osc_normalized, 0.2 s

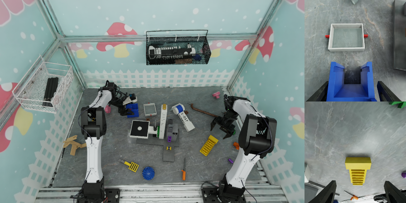R 309 -348 70, -18 17 -97, -69 -73 0, 77. L 495 175 64, 7 -71 -70, -99 -10 0, 78. Camera -121 48 892, 63 -1 -77, -1 -100 0

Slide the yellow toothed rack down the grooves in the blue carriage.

[0.000, 0.000, 0.000, 0.000, 0.000, 0.000, -0.63, 0.001, 0.002, 0.002, 0.000, 0.000, 0.000, -0.64]
